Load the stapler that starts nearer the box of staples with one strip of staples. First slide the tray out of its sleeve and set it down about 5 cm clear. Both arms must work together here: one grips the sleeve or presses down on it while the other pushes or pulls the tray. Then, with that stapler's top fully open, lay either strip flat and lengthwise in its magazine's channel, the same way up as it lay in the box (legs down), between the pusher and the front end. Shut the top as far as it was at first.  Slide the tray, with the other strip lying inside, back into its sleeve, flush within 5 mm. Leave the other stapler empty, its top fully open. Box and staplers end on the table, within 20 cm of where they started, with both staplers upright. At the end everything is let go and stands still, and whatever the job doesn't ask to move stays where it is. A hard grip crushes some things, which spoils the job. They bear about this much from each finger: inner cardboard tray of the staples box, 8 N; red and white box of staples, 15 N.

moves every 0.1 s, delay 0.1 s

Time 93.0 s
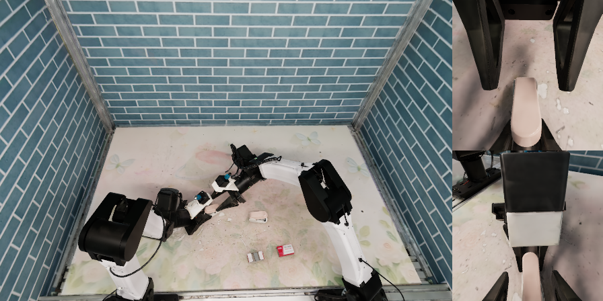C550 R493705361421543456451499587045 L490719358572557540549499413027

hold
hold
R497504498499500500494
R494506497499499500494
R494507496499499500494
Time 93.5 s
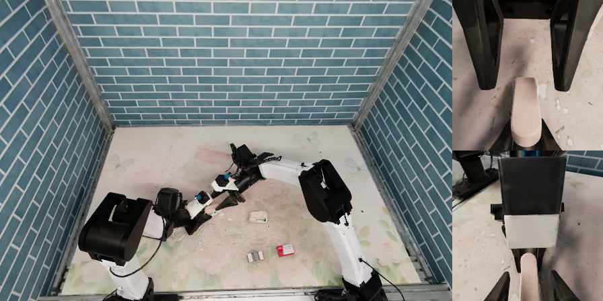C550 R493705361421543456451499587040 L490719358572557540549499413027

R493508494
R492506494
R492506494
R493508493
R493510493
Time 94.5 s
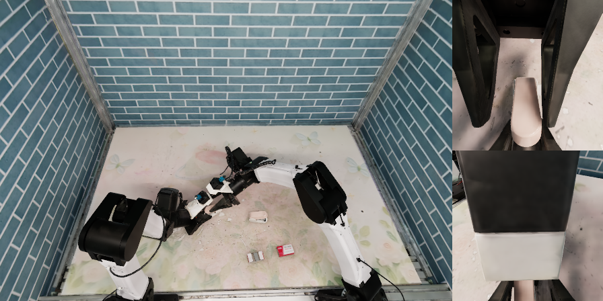C550 R489707360421542456451498587037 L490719358572557540549499413027

R502508495
R501506495
R500504497
R500503498
hold
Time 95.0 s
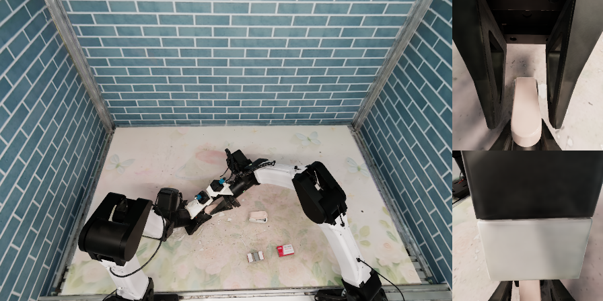C550 R489709358421542455450500587037 L490719358572557540549499413027

hold
R501500500500500500495 L500500500500500500507
R501500500500500500495
R500500500500500500494
R500500500500500500494
R500500500500500500494
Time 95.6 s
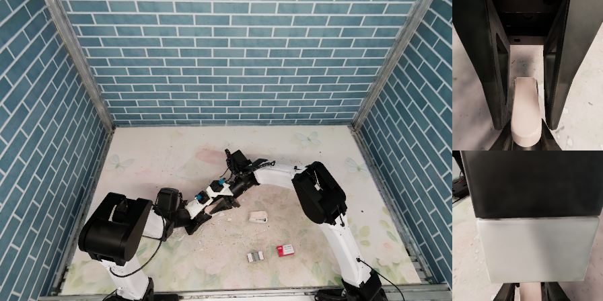C550 R489709358421542455450500587028 L490719358572557540549499413027

R500500500500500500494
R500500501500500500494
R500500500500500500494
R500500500500500500494
R500500500500500500495
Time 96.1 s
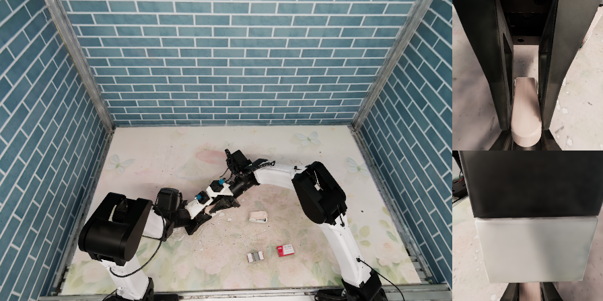C550 R489709358421543455450500587022 L490719358572557540549498413027

R500500500500500500495
R503497502500500500507 L500502500
R505495504 L500503500
R507493505 L500503500
R508490504 L499504500
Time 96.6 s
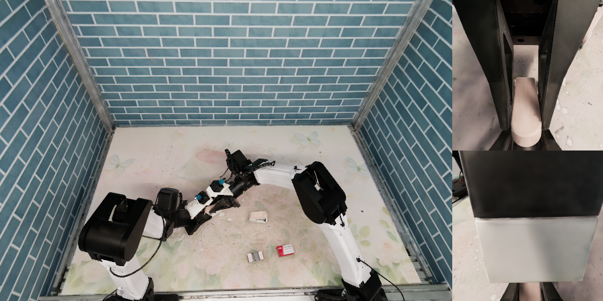C550 R489709358422543455450500587022 L490719358573557539549498413027

R509489505 L499505501
R511487507 L499505502
R513485510 L498505502
R514484512 L497505503
R517484513 L496506502
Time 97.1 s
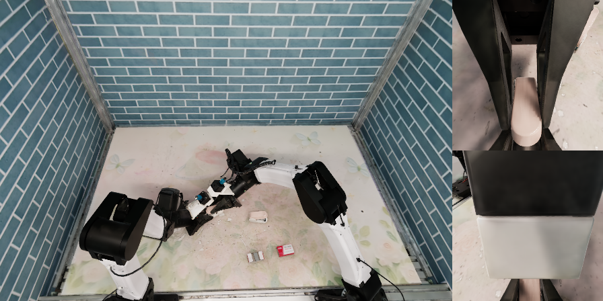C550 R491708358423543454449501586022 L492718358574555538547498412027

R519486514 L495508501499498503500
R522487515 L494509499498498503500
R525488516 L494509498497498503500
R528491517 L493511497497498504500
R531495518499503499500 L492512495496497504500
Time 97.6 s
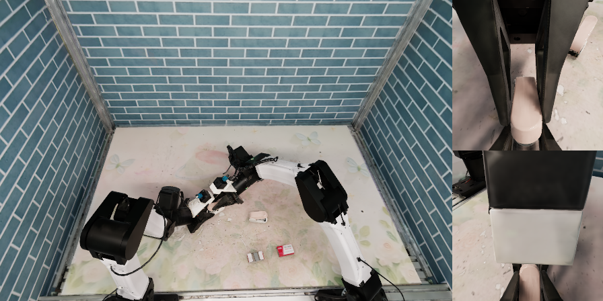C550 R492706360422542453447498585022 L493716360576552540546501411027

R533500519498503498500 L490513494495497504500
R535504521498504497500 L489514493494497505500
R536508522498505496500 L488514494494496505500
R537511523499506494500 L487515493494496505500
R537514523499506492500 L487515493494496505500
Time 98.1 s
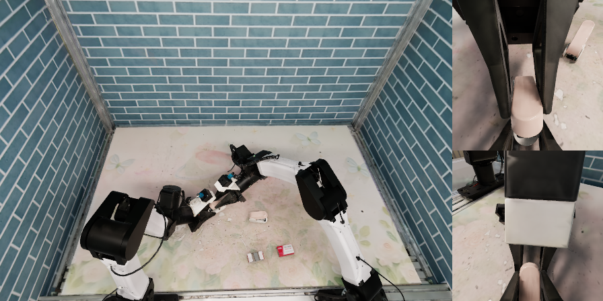C550 R494704360421536450445495583022 L494715360576551539545501411027

R536514523499507491500 L486515493494496505500
R536516523499507490500 L486515493494496505500
R536519524499508489500 L486514494494496505500
R536522525500508489500 L486514494494496505500
R536523525500507489500 L487512495495496505500
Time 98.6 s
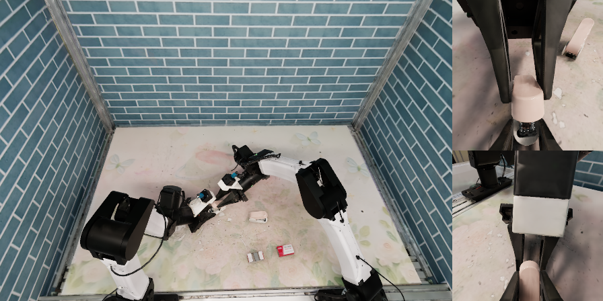C550 R497704361421534450445496583022 L493717359575554538546499411027

R532521522501506489500 L489509496497496504500
R525518517501505490500 L491505498499497502500
R521517515502505490500 L492505498499497502500
R521517515502505490500 L492505498499497502500
R520517514502505490500 L492505498499498502500
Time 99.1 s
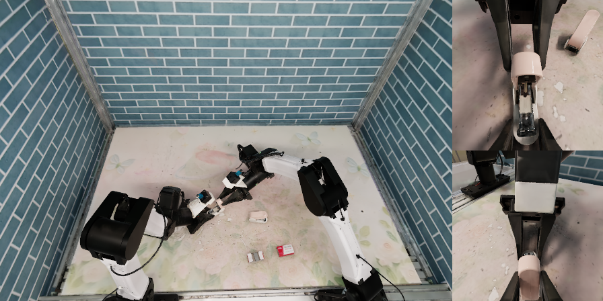C550 R500706363420534451447497585022 L492718359574555538547498412027

R520517514502504490500 L493505498499498502500
R519517513502504490500 L494505498499498502500
R517516512502504491500 L495505498498498502500
R513514509502503492500 L496504498
R507511504502501494500 L498504498
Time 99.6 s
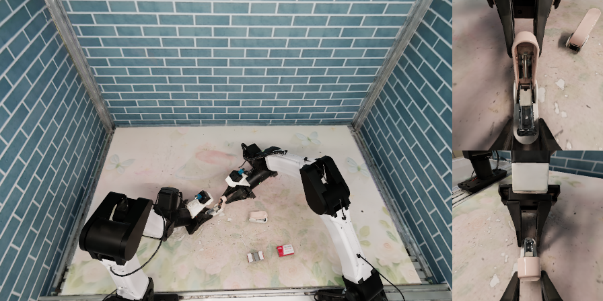C550 R504708367420539454450499586022 L491718359574555540548499412027

R503507501501500496500 L499504497
R502506501501500497500 L499504497
R501505500 L499504497
R500504499 L500504498
R499503499 L500504498
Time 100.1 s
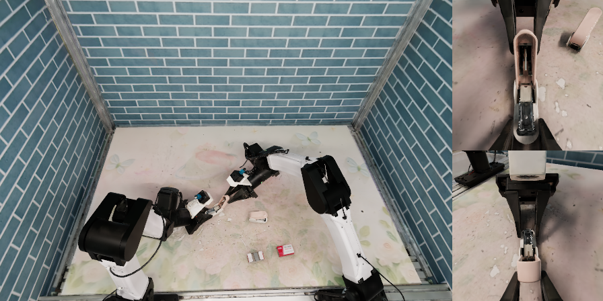C550 R505709368421542455450500587022 L491718359573555540548499412027

R498502498 L500504498
R497500498 L500504498
R496499497 L500503498
R495498497 L500503498
R495497497 L500502498
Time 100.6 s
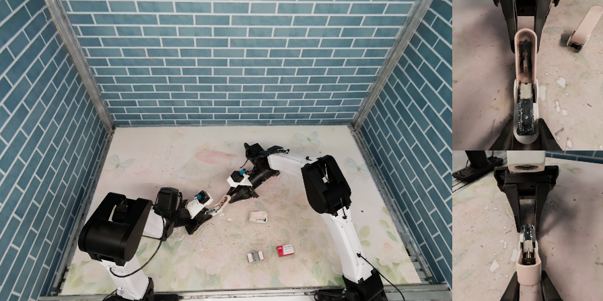C550 R506710368422543456451501587022 L490718358573556540548499412027

R496498497 L501502498
R496498497 L500502499
R496498497
R497498498
R498498499
R498498499
R498498499
R498498499
R498498499
R498498499
R498498499
R499498499
R499498499
R499498499
R499498499500500501534 L500501499500500500518
R499498499500500501534 L501501499500500500518
R499496500500500501519 L501499501501500500511
R500492501 L500499502
R500492501 L500499502
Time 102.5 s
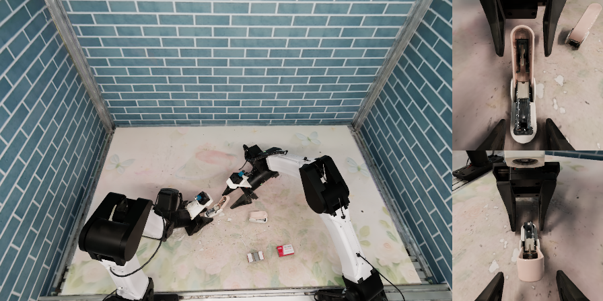C550 R506712367422544455450502587055 L490719358573556539548498412044

R500492502 L500499502
R507484505 L497489501
R513476508 L494480499
R521471505502502500500 L496474498501501500500
R530469502502505499500 L499470498503502498500
R536475491503512495500 L505465501507505495500
R538480484504517491500 L508459504510506494500
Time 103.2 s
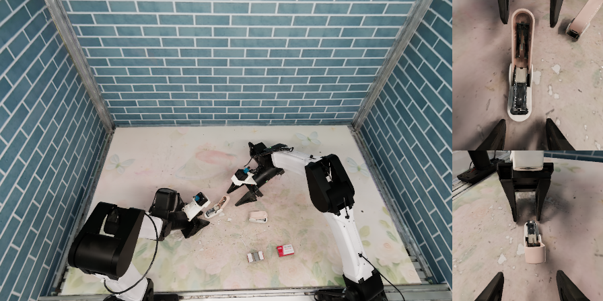C550 R513707367421544457454504589055 L487719353568564535551492415044

R533486485506521490500 L515452504513509491500
R527489495509524491500 L523444503516512488500
R525493501509527493500 L529440501517514485500
R525495503508529495500 L533437499518516483500
R522493506508529497500 L533437498518517482500
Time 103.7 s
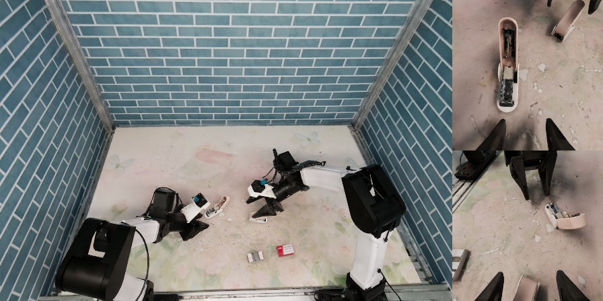C550 R527705354420556479479508598055 L488713349571563532548491413044

R519491510508526500500 L531440499517516483500
R515490513507522501500 L529443500516514484500
R511490515507517502500 L526447503516513485500
R508493515506513502500 L525446505516512485500
R506496513506510502500 L523447506516511485500
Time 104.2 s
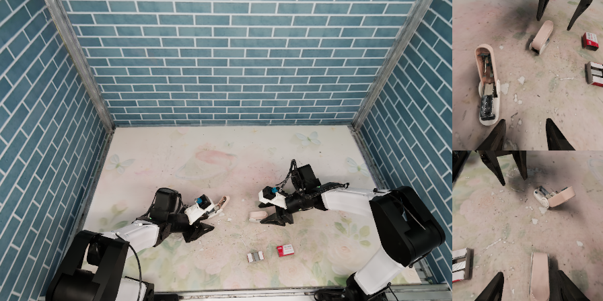C550 R534705352418558499502505600055 L492708345576559527540489409044

R505498511506508501500 L524445507517511485500
R505497510506507501500 L523445508517511485500
R505496510507506502500 L523445508517511485500
R505495510507506502500 L523445508517511485500
R505496510506505502500 L523445507518511486500
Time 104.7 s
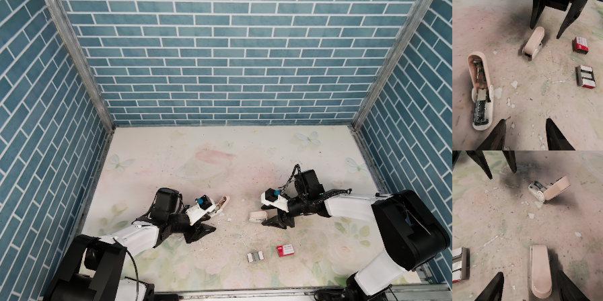C550 R536708351419558503508506599055 L494706343579557524537488408044

R503494511506504502500 L521447509518511486500
R501492512507504502500 L520449510517510486500
R501492511506503501500 L519451511517509487500
R501492510506503501500 L518452511517509487500
R501491510506502501500 L518453511517508487500
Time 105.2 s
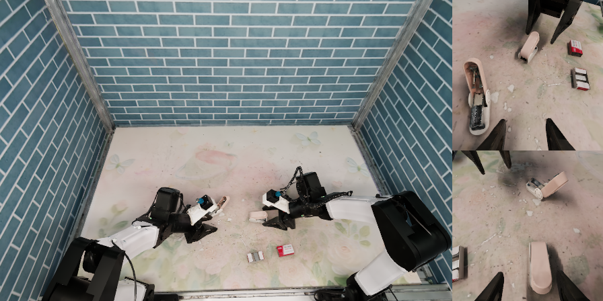C550 R536708351419558505510505599055 L495704342580556523536488407044

R501491510506502501500 L518452512517508487500
R501492509505502501500 L516457510516508488500
R500495507503502501500 L513467507513507490500
R500498504 L509480503508505493500
L505488502505503496500
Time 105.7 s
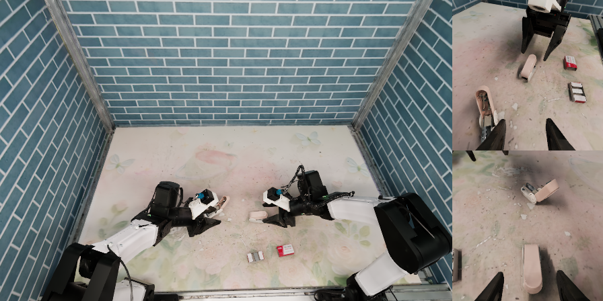C550 R536706354418556510512501599055 L499694345586546524529496404044

L503493502504501497500
L501496502503500499500
L500498502
hold
L499502500
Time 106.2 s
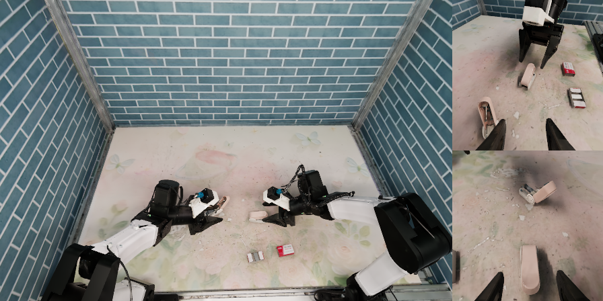C550 R536706354418556510512500599055 L500692345587542525527499404044

L499503500
L499502500
L499503500
L499502500
L499502500
L499502500
L499503500
R500509500 L499502500
R500518500 L499502500
R500518500 L499502500
R500520501 L499502500
R500517503
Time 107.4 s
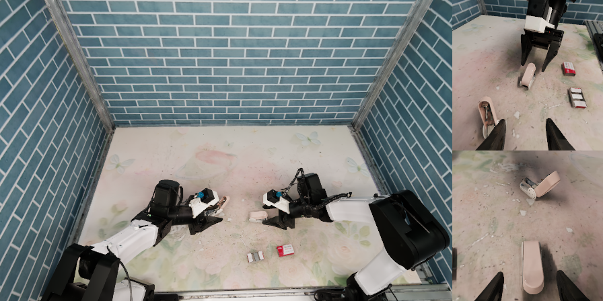C550 R537710353418557510513501599055 L500692345587543525528499404044

R500517503
R500515502
R499513502
R498511502
R499513501
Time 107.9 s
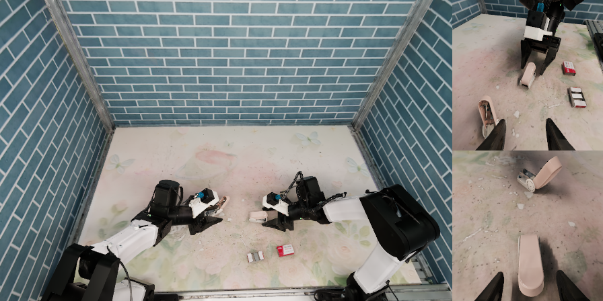C550 R537715354418556511513501599055 L500692345587543525528499404044

R499514500
R499514500
R499510500
R499507500
R499505500
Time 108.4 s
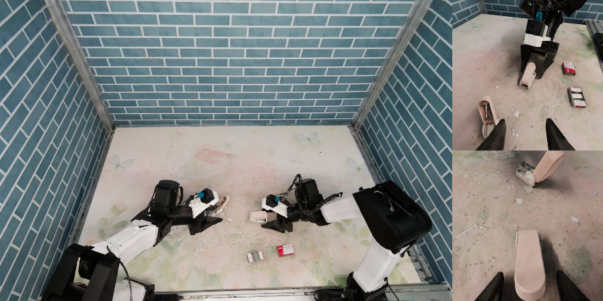C550 R537718354418556511513500599055 L500692345587543525528499404044

R500505499
R500506498
R500506498
R500505498
R500503499
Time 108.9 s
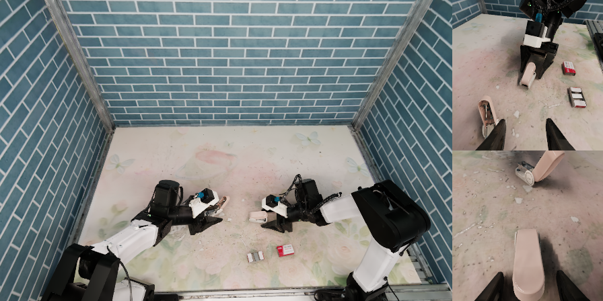C550 R537719354418556510513501599055 L500692345587543525528499404044

hold
hold
R500500499500499500494
R500500499500499500494
R500500499500499500488
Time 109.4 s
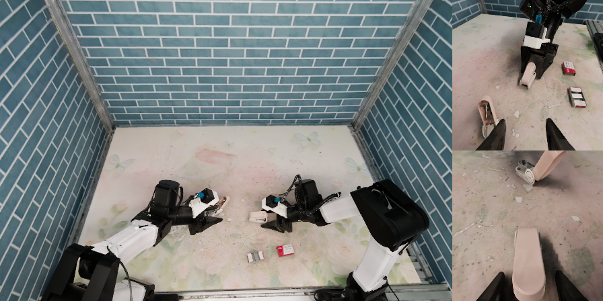C550 R537719354418556510513500599050 L500692345587543525528499404044

R500501499500500500488
R500501499499500500488
R500501499499500500488
R500501499499500500488
R500501500500500500488
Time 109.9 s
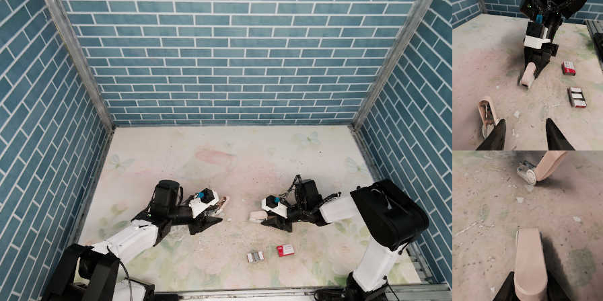C550 R537719354418556510512501599027 L500692345587543525528499404044

R500500500500500500493
R500500500500501500494
R500500500500501500494
R500492500500500500504 L503504501
R500483500 L507509501
R490472498500494499500 L509512502
R480462497501489500500 L510512503
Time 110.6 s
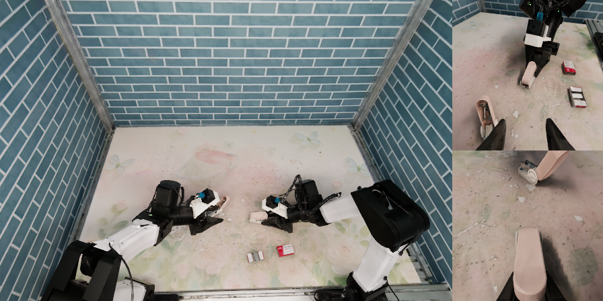C550 R537718353418557508512503599027 L501695345587544523527497404044

R478463500503488501500 L507506505
R469471494502485501500 L508505506503500499500
R463480487500482501500 L509505506503500499500
R466484488500483501500 L508506505
R465494489500482501500 L508506505
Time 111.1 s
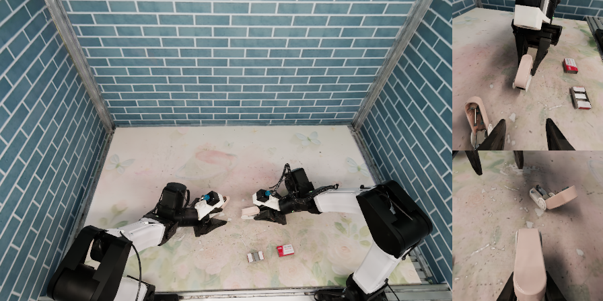C550 R525709353418557496495500600027 L504699346587544522526496404044

R468503489499483501500 L507505505503499499500
R468504490499484502500 L507506504503499499500
R474506490500486503500 L507505504503499499500
R482505493501489503500 L506504504503499499500
R486505496501491503500 L506502504503499499500
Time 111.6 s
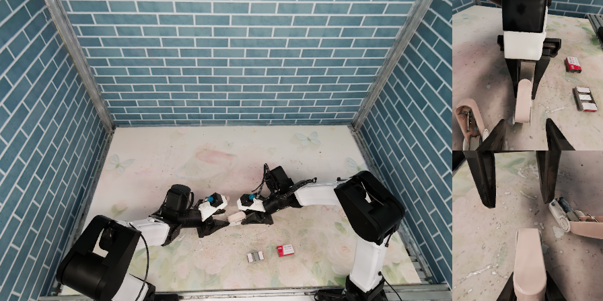C550 R517715350421559482479502598027 L506702347587544522527497404044

R487503497501492504500 L505502504
R487499497501493504500 L505502503
R488497497501493504500 L504502503
R489496497502495504500 L504503503
R491498497501496503500 L505504503
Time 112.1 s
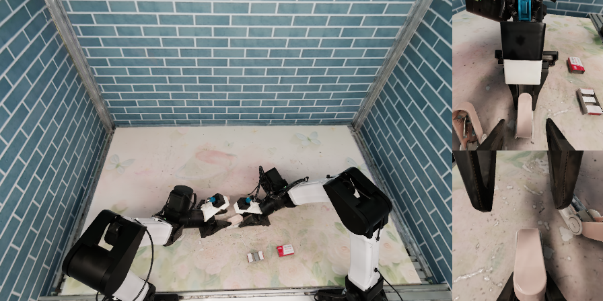C550 R515718350422558478474501597027 L508703347587544523527497404044

R493500496501497502500 L506505503
R494501496500497502500 L506504503
R495501496500497502500 L505502503
R495500496 L503500503
R496500496 L502498502
